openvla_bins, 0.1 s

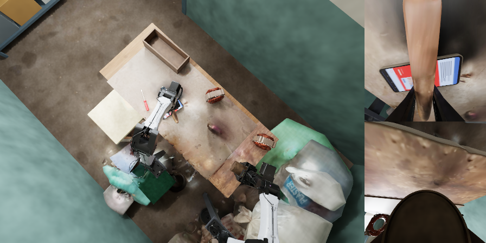R 336 282 962, -33 -12 94, -52 85 -7, 70. L -69 -83 1015, -1 14 99, 92 -39 7, 31. Camera 1039, 0 -11 -99

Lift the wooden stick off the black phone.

126 124 126 130 137 122 77 139 131 128 128 129 137 0
